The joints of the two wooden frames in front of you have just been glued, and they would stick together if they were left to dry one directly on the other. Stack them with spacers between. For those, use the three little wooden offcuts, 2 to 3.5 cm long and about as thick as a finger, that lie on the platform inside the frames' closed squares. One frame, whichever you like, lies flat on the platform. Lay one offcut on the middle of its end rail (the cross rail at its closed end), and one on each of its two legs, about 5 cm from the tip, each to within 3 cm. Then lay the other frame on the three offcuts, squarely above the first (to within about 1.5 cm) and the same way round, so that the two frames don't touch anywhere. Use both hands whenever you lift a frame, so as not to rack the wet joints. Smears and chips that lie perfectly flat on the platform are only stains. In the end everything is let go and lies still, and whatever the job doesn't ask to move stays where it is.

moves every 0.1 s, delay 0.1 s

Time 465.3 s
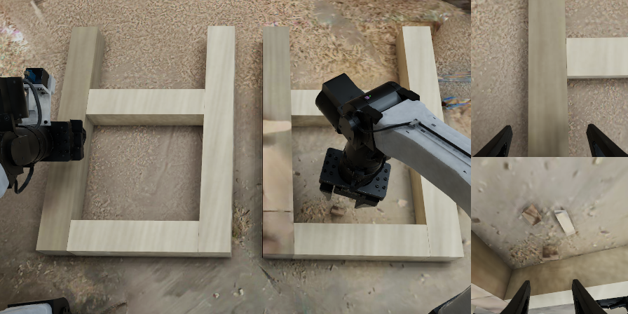C569 R541700304494598479595499469046 L416694336501587550600500498078

R497503495496500502500
R498502495496500502500
R497501495496500502500
R498501496496499502500
R499501496497499501500
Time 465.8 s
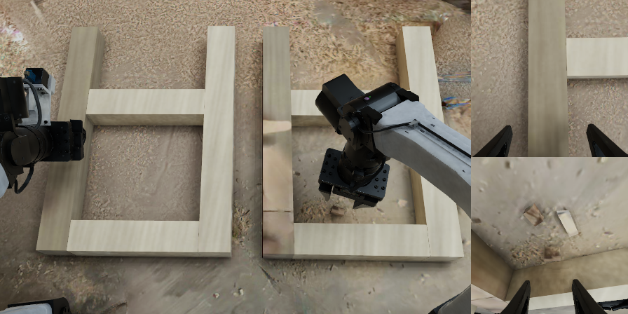C569 R540700304492597478595500468046 L416694336501587550600500498078

R500500497
R500499498
R501499498
hold
hold
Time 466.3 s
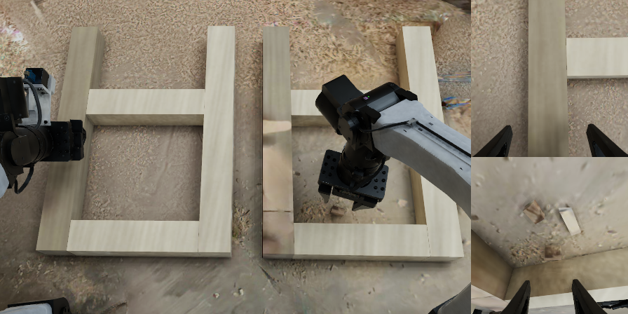C569 R540701303491597476595501469046 L416694336501587550600500498078

hold
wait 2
R500506501
R500513500
R500520500
R500524501
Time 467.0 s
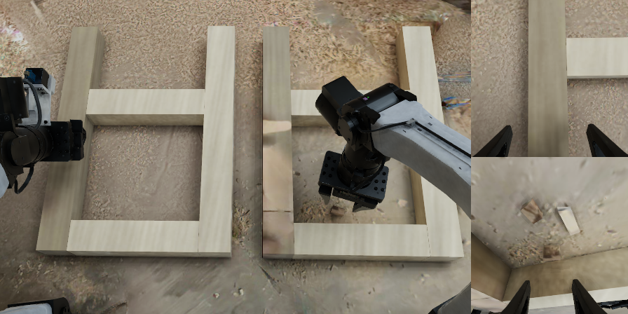C569 R540702303492596475595500469046 L416694336501587550600500498078

R499522503
R498518505
R498514505
R498512505
R498512504
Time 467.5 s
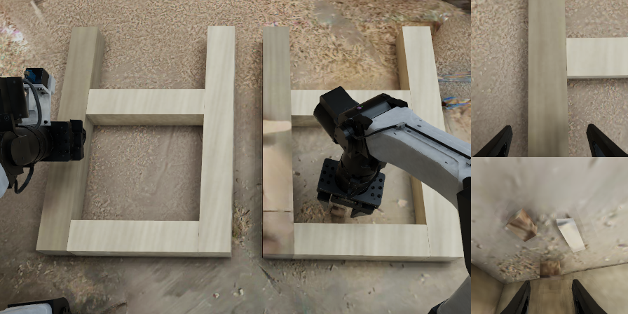C569 R541708302492596474595499469046 L416694336501587550600500498078

R499513503
R499514502
R499512502
R499509503
R499506503
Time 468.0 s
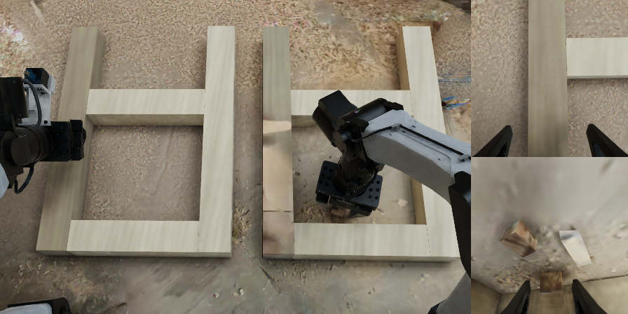C569 R540711303492596474595499469046 L416694336501587550600500498078

R499505502
R500504501
R500504501
R500503501
R500502501
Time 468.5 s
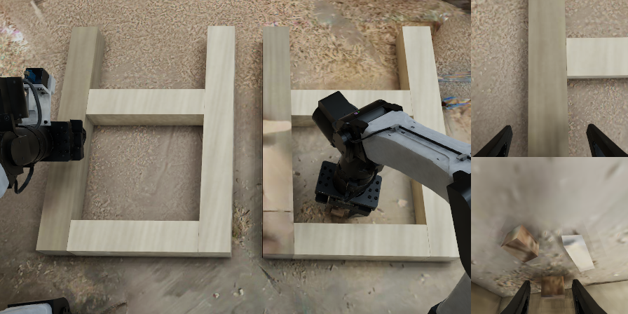C569 R540712303492597475595500469046 L416694336501587550600500498078

hold
hold
hold
hold
R500500500500500500460
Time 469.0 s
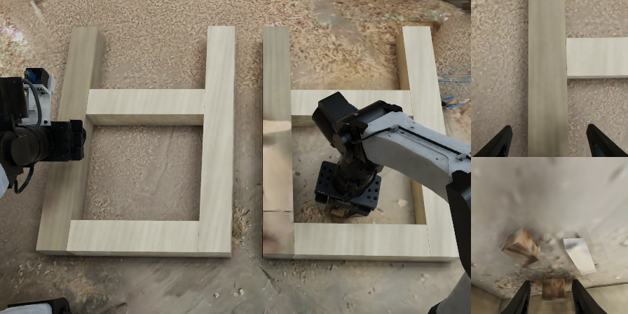C569 R540713303491597476595501469046 L416694336501587550600500498078

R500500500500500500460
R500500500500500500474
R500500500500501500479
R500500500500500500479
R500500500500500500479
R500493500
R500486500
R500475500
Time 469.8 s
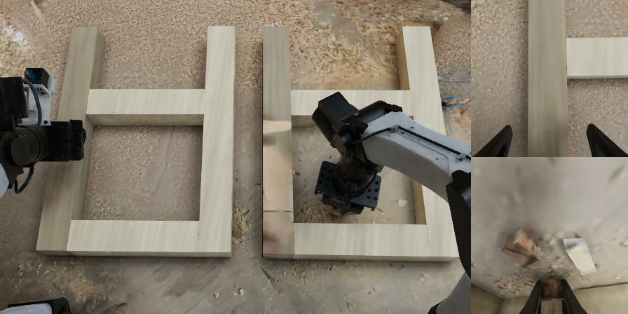C569 R540713303492597476595500469022 L416694336501587550600500498078

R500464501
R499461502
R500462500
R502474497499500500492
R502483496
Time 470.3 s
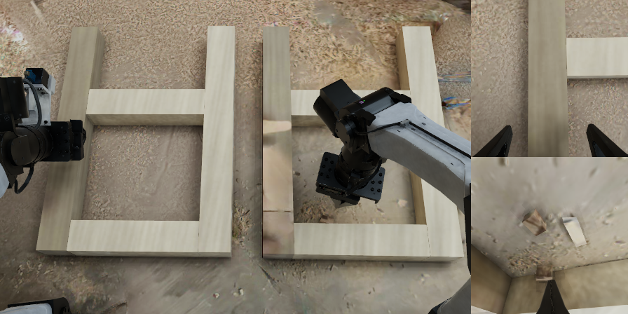C569 R540704304491597476595501469000 L416694336501587550600500498078

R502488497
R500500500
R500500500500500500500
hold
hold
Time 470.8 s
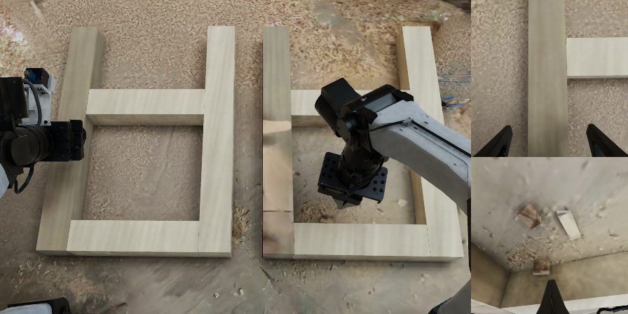C569 R540703303492596474595500469000 L416694336501587550600500498078

hold
R498501498498499501536
R495503497495498502536
R492505495493497502524
R491504495492496503500
R490501496492496503500
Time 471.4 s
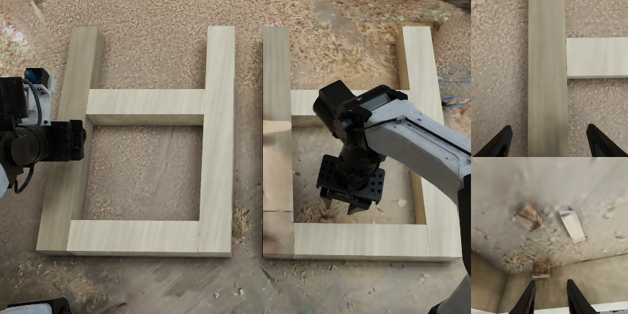C569 R540705302492595470595499470035 L416694336501587550600500498078

R490498496493497504500
R490499495493497503500
R491499493492496503500
R492498494493497502500
R494497495495498502500
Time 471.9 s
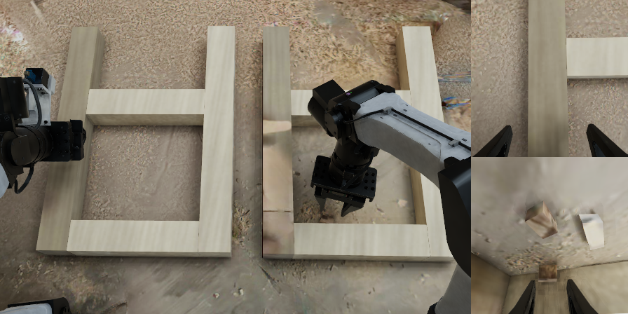C569 R537707302490592463596500473035 L416694336501587550600500498078

R496495495497498501500
R497494496
R497495496
R497495497
R497496497
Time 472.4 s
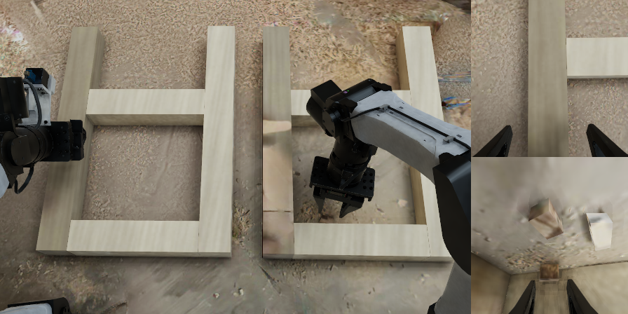C569 R537707301489591460597500474035 L416694336501587550600500498078

R498497498
R499499498
hold
hold
hold
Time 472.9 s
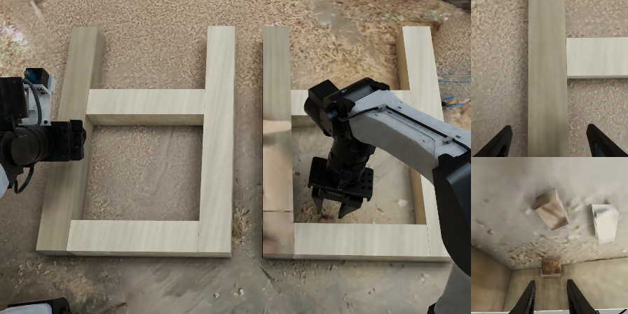C569 R536706301489591459597500475035 L416694336501587550600500498078

hold
R500505500
R500509499
R500512498
R500511499
R500512499
R499512500
R499513498
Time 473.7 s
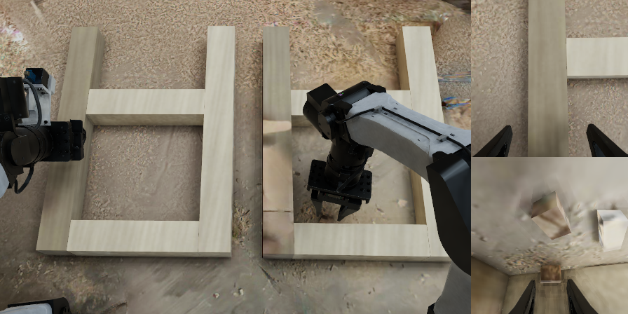C569 R536709300490590458597499475035 L416694336501587550600500498078

R499514498
R499511499
R499509500
R499506501
R500505500
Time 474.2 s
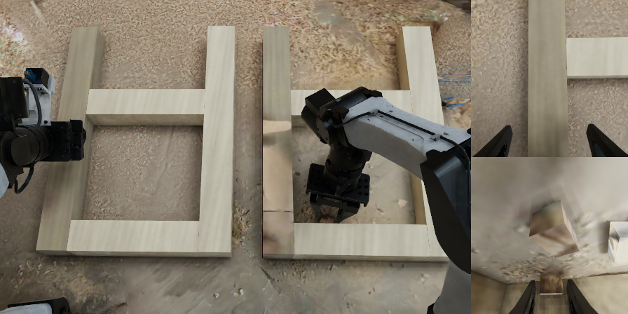C569 R536711300490590458597500476035 L416694336501587550600500498078

R500505500
R501505499
R500504500
R500502500
hold
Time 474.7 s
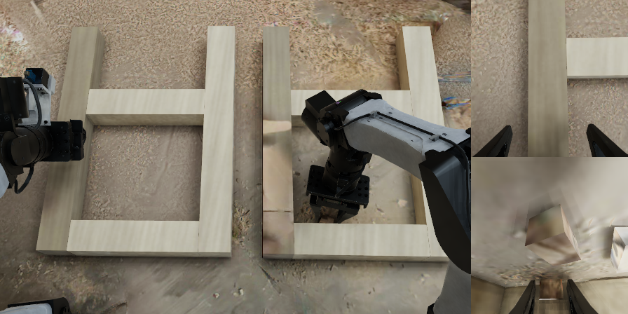C569 R536713299490591459597500476035 L416694336501587550600500498078

hold
hold
hold
R500499500500500500480
R500499500500500500480
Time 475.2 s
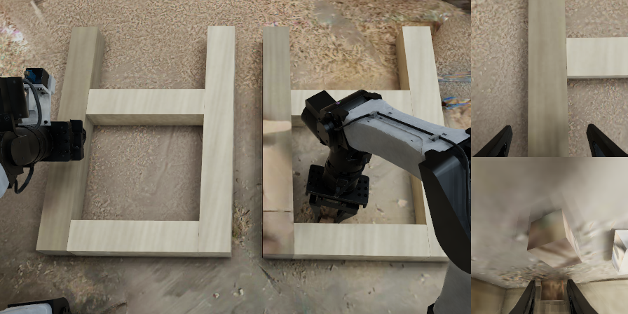C569 R535713300489591459597500475031 L416694336501587550600500498078

R500499500500500500488
R500500500500500500493
R500500500500500500493
R500499500500500500493
R500493500
R500486501
R500475502
R500464503
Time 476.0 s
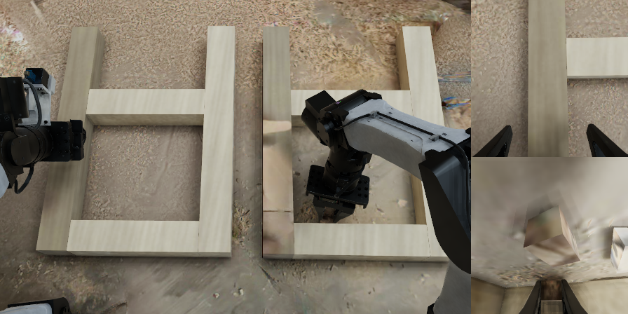C569 R536712299490590459597499475023 L416694336501587550600500498078

R500461503
R501462501
R503473498
R503483497
R503488498
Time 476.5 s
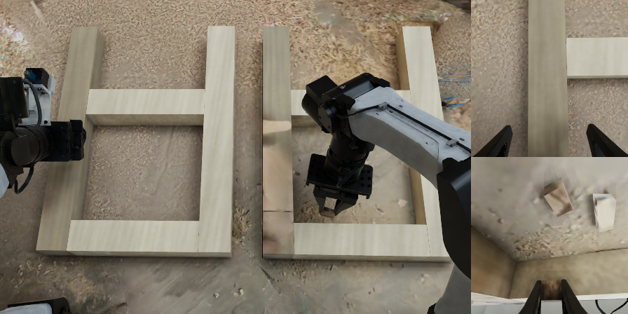C569 R535703301490591459597500475023 L416694336501587550600500498078

R502490500
R501490501
R501490502
R501491502
R500494502
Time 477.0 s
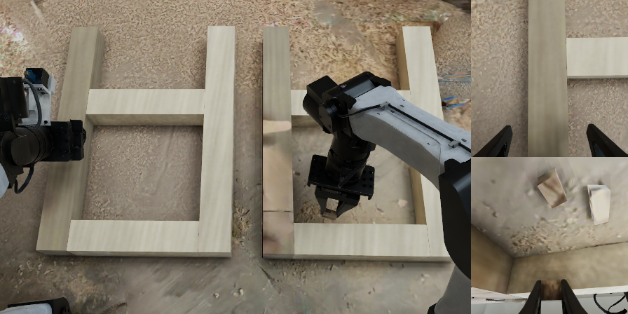C569 R535701300490590458597499475023 L416694336501587550600500498078

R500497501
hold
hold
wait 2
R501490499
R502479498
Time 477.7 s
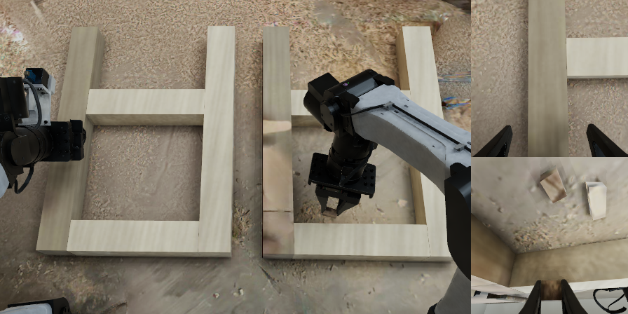C569 R535700300490591459597500475022 L416694336501587550600500498078

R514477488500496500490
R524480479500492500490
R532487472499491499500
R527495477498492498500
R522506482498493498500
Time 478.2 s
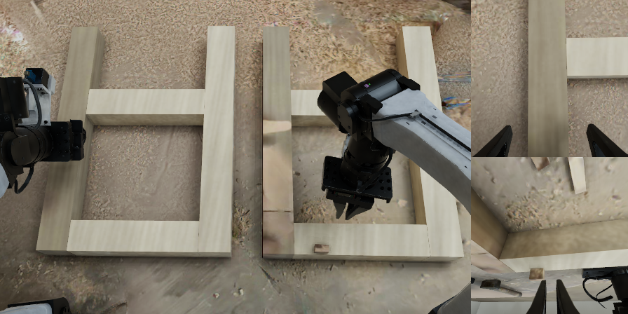C569 R540692295489591460598503480013 L416694336501587550600500498078

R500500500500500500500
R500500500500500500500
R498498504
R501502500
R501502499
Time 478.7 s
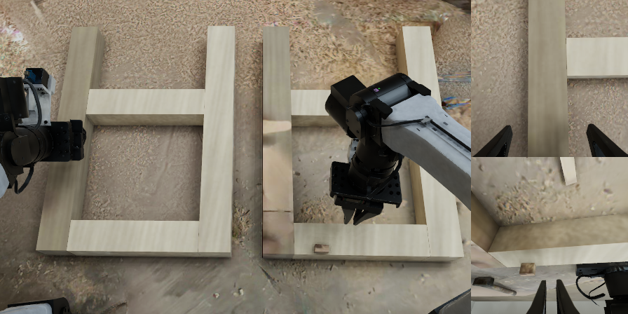C569 R542691293490591460598503483013 L416694336501587550600500498078

R501502499
R501502498501497499500
R500502497502494499500
R499502497504487498505
R498502495506481499505
R498502496508477499506
R499501497510475500500
R499502498511474500500
R498504498511474501500
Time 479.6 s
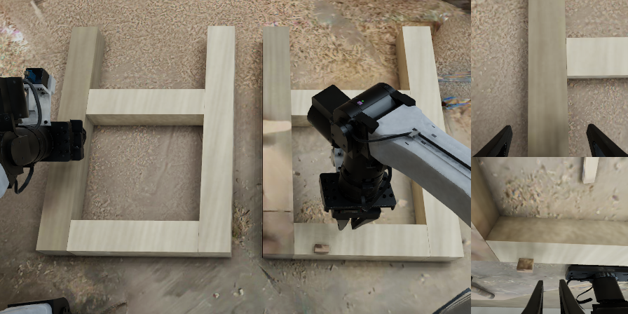C569 R540690291499594465600503506019 L416694336501587550600500498078

R498505500511474501505
R498506501511474502505
R497505502511473503505
R496505501511473503500
R495505502511473504500
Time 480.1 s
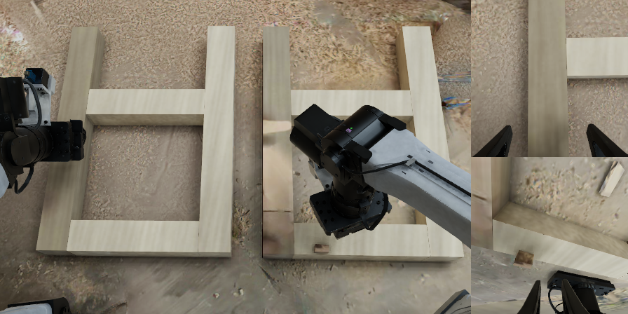C569 R538690289506597476593503537025 L416694336501587550600500498078

R494505502510473505500
R494505503510473506500
R493505503510473506500
R492505502510472507506
R491505502510472507506
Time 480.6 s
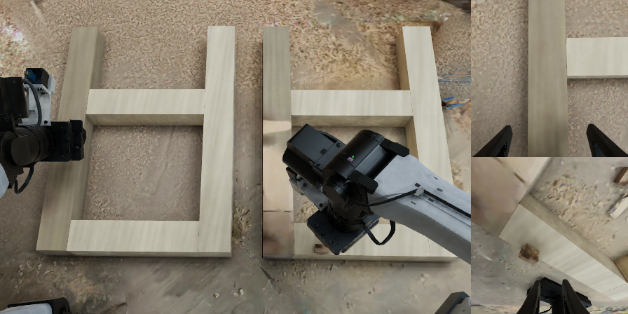C569 R537690287506599488576503565026 L416694336501587550600500498078

R491505503509473508506
R490504503508473508500
R489504503508473509500
R489504502508472509500
R488504501507472510500
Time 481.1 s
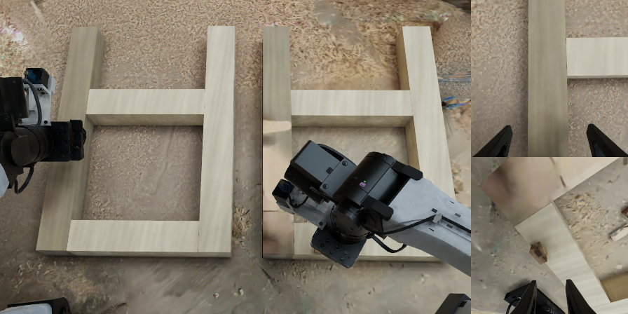C569 R535690285500600496552503585033 L416694336501587550600500498078

R487503501506472511500
R486503500505472511506
R486503499504473511506
R487504499503476510505
R487503499502480509500
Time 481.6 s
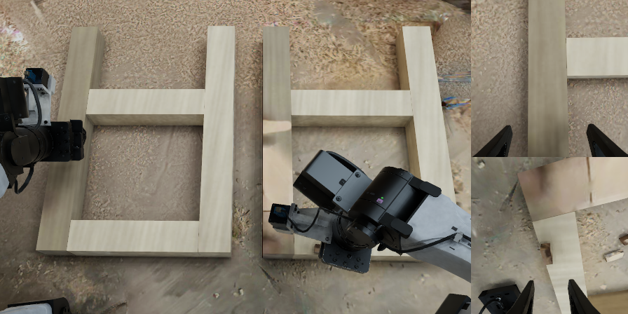C569 R534690284492600500523502597038 L416694336501587550600500498078

R489503500502487507500
R490503501501492506500
R492503501501495505500
R492503502501497504500
R493503502501498504500
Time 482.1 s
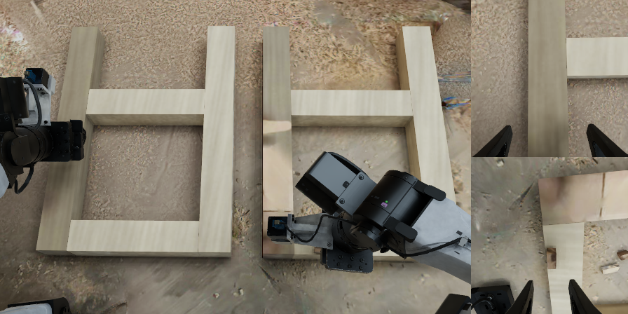C569 R532690283488599500509501600040 L416694336501587550600500498078

R493503502501499504500
R494503502500499503500
R495501501
R497501501
hold
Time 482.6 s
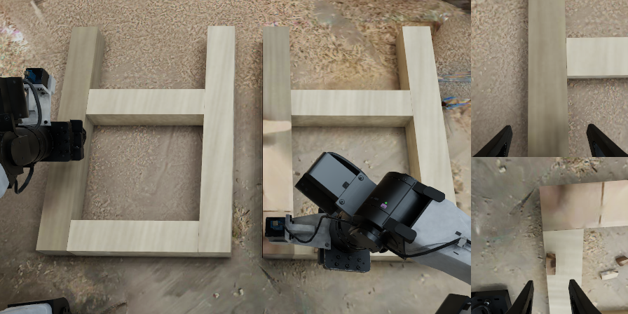C569 R531691284484599500508501600040 L416694336501587550600500498078

hold
hold
R501501499
R501501499
hold
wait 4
